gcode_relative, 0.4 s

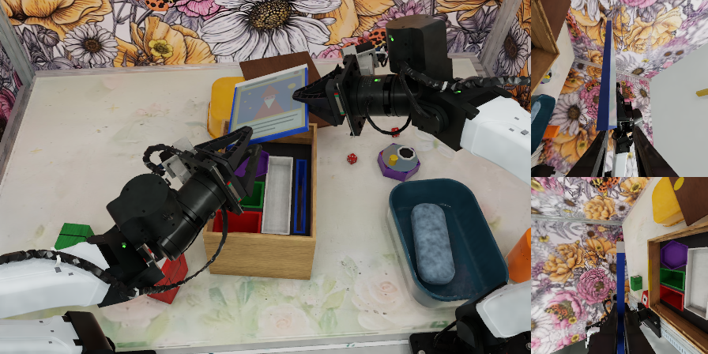R 303 -43 305, 42 83 -36, -12 -35 -93, 7. L 225 40 297, 75 -64 16, 9 34 94, 32. Camera -240 47 813, 61 -4 -79, -6 -100 0

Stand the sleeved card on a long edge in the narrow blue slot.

T1 G91 G1 X-1.1 Y1.6 Z-0.2 A0.0 B0.0 C0.0 S0.0
T2 G91 G1 X-0.6 Y0.0 Z0.2 A0.0 B0.0 C0.0 S32.8
